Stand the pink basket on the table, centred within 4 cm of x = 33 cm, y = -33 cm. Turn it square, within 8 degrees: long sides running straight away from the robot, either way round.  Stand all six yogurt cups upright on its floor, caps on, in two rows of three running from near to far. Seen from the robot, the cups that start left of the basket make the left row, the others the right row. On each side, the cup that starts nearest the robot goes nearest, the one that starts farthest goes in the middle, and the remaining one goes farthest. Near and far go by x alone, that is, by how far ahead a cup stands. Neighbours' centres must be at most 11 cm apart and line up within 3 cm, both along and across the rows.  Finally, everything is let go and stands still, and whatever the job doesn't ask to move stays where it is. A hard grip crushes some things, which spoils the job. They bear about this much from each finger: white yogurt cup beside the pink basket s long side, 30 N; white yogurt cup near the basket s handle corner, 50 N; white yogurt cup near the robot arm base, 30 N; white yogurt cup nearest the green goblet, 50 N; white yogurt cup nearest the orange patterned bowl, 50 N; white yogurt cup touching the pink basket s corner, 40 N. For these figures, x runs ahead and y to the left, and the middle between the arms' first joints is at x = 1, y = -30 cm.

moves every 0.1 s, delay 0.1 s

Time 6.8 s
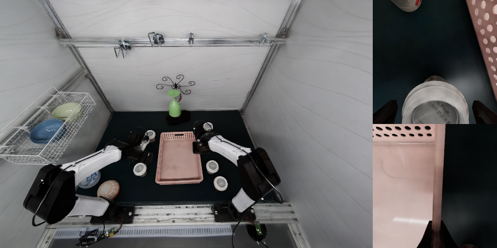C550 R520682348490595530599510504008 L435685339510595531595500468094

R501504509502503501493
R501504509502503501493
R501503509502503501493
R501503509502503501493
R501504509502503501493
R500504509502503501493
R501503509502503501540 L500500500500500500495
R501503509502503501540 L500500500500500500495
R501502507502503501540 L500500500500500500493
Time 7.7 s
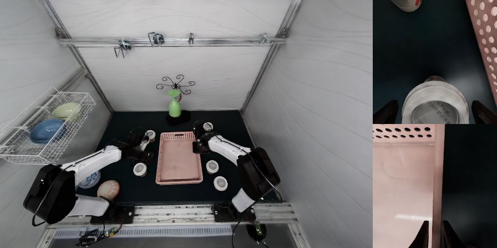C550 R520683350489595531599511502046 L435685339510595531595500468090

R500500503501501500540 L500500500500500500493
R500490500501500499540 L500500500500500500493
R501481499500500499522 L500500500500500500493
R503466495500497498506 L500500500500500500493
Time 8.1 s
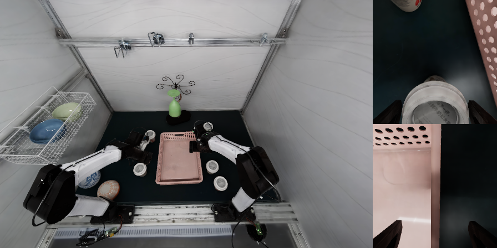C550 R520683351489594531599511501093 L435685339510595531595500468080

R505452493500494498500 L500500500500500500493
R513456479500482497500 L500500500500500500493
R521466465498471496500 L499500500500500500493
R528483451496460493500 L499491500500500500493
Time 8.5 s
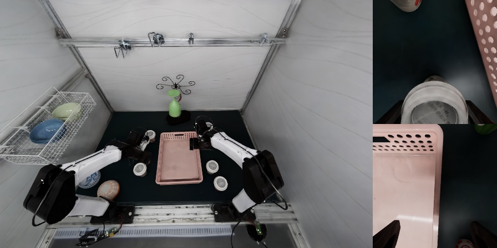C550 R521673350487594533599511508094 L435685339510595531595500468073

R530495443495453491500 L499483500500500500495
R528500441495449490500 L499457500500500500495
R526499443496448490500 L500431501501500499507
R521497450498453492500 L501420504503500499500
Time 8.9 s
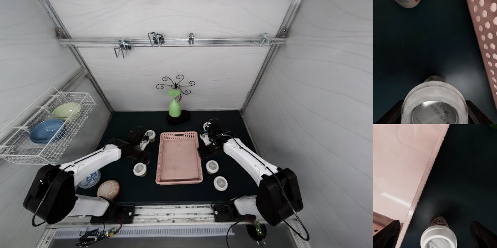C550 R532670335483596523587503549094 L435678339509596528595500468073

R517498455498458494500 L499424499503500499500
R511498466498469496500 L496451491
R506498474498478497500 L495473487497500501500
R502498482498486499500 L495486488497500501500
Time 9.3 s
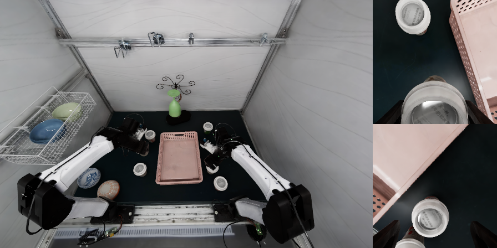C550 R537670327482597518569499572094 L436661342511594532595500468073

R500499485497491500500 L497487493
R500498488497494500500 L499485498
R500498488497495500500 L500484501503500499500
R500498489497496501500 L501483503504500498500
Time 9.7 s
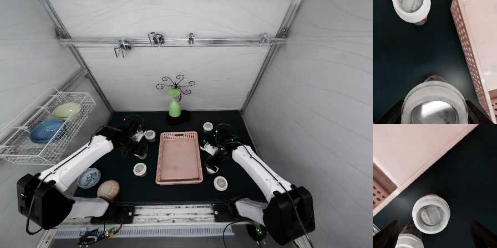C550 R537670326482597517564499577094 L434662338509596527595500468073

R499498489498497501500 L501483503504500498500
R499498491498498501500 L501486503504500498500
R499498494 L500491500
R500500496 L500495499
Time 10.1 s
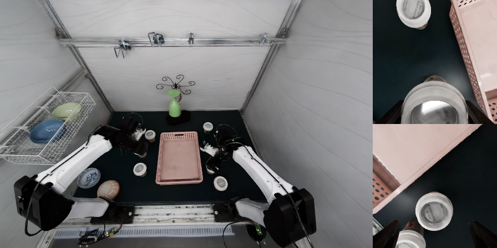C550 R537669324481597515562500578094 L435659339510595530595500468073

hold
hold
hold
hold
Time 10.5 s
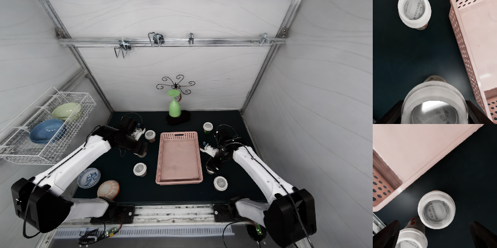C550 R537670323480597514562501579094 L435658339510595531595500468073

R500506502 L507498505500503500500
R501512503 L512496509500506500500
R500525503 L534497522500517500500
R500534505 L554504533499528501500
R499534507 L571510541497537501500
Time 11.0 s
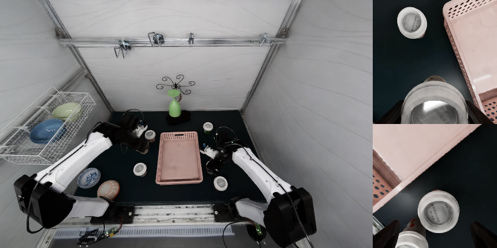C550 R538676321481597512561503579094 L442654345514594532590501457073

R498529510503500500500 L577513544497542501500
R497517513505500501500 L574524541498541501500
R498509512505500501500 L569537535498540501500
R498504510504500501500 L551553521497533501500
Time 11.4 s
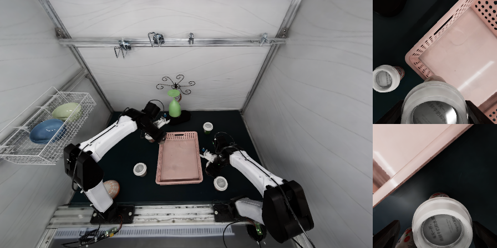C550 R538683321481597512561502579094 L467658361524594524567502426073

R499503508 L538561514497526501500
R499503505 L521558506498517500500
R500503504 L514552504499510499500
R500503503 L509544501499506498500
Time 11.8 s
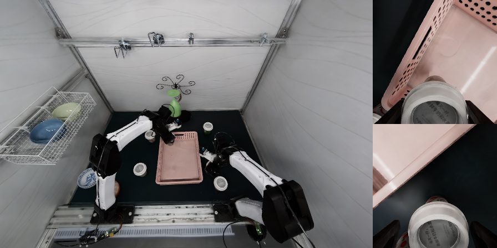C550 R537683322480597514561501579094 L474673365526595517552501414073

R500502503 L508539500499504498500
R500502503 L507530500499504498500
R500502502 L506525499499503499500
L506521498498503499500
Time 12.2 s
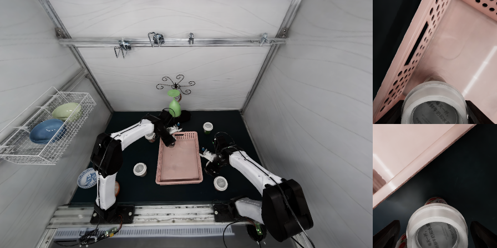C550 R537684323480597514561501579094 L475678365528594518550502414073

L505520497497502500500
L504520495496502500500
L503520494496502500500
L503520494496502500500
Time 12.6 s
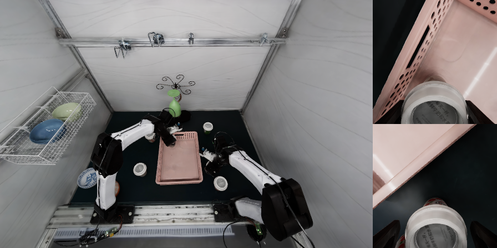C550 R537684323480597515561501579094 L475678366528594519550502414073

L503519494496502500500
L503518494496502500500
L502512496497502500500
L501505498
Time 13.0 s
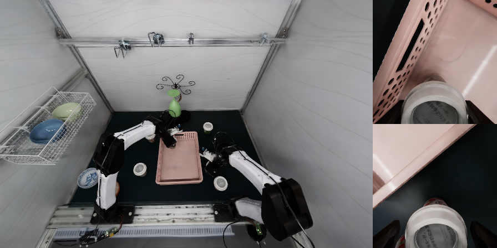C550 R537684323480597515561501579094 L476684365528595515549499413073

hold
L500498501
hold
hold
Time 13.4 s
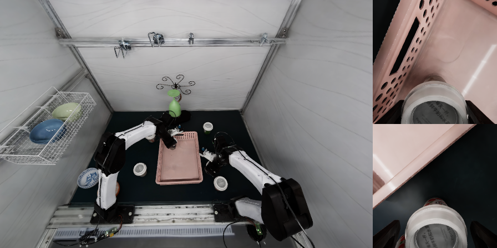C550 R537684323480597515561501579094 L477684365529595515548499412073

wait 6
R500500500500500500495 L500499499500500500514
R500500500500500500495 L499498499500500500513
R500500500500500500493 L499498500500500500508
R500500500500500500493
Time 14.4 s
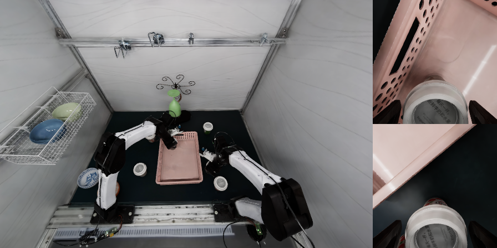C550 R537684323480597515561501579089 L477684365529595515548499412085

R500500500500500500493 L500488499
R500500500500500500493 L500478499
R500500500500500500493 L492461500500496501500
R500500500500500500493 L484449501501492501500
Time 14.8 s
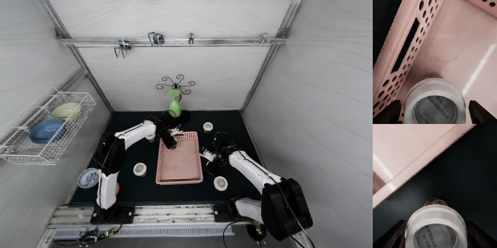C550 R537684323480597515561501579079 L477681365529595514548499412085

R500500500500500500493 L458457502499481502500
R500500500500500500493 L432468506498470504500
R500491500500500500493 L411482520496460506500
R500483500500500500493 L404496529494456507500
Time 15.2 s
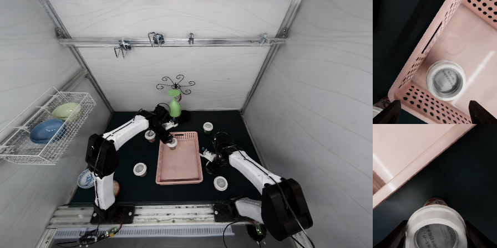C550 R537684323480597515561501579071 L466669367527594519562499421085

R500457500500500500495 L417503534494461506500
R499431503501500500507 L431502536495466505500
R499422505503500501500 L456505527496477504500
R501429499 L472510514495484504500
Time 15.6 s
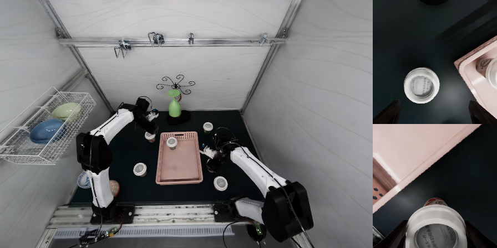C550 R537672325480597514561501579071 L441666380515596525587499451085

R503457490 L485511501495491504500
R504476487496500499500 L492508499496495503500
R503488490 L494507500497496503500
R502490495 L495506501498497503500
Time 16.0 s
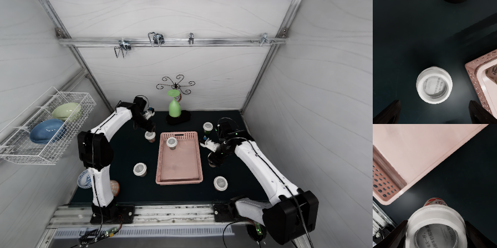C550 R537660324480597514561501579071 L437667381513596524591498458085

R500489500 L495507501498497503500
R499489503503500501500 L495507501498497503500
R499489504504500501500 L496507501498498502500
R499489505504500501500 L497504500
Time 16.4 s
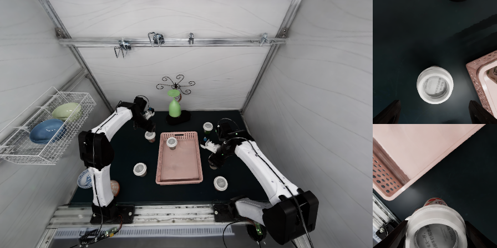C550 R538660322481598511561503579071 L436668381511597523591499459085

R499490504503500501500
R500493502
R500496500
hold
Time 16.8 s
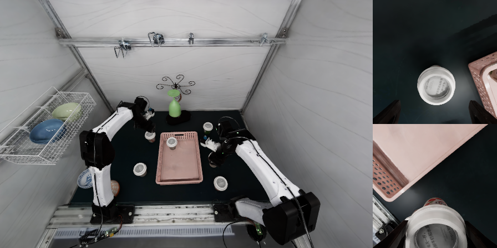C550 R537657324480597514561501579071 L436669381510597522592499460085

hold
hold
hold
R495497505 L501503500500500500509
R491494510 L502507500500500500509
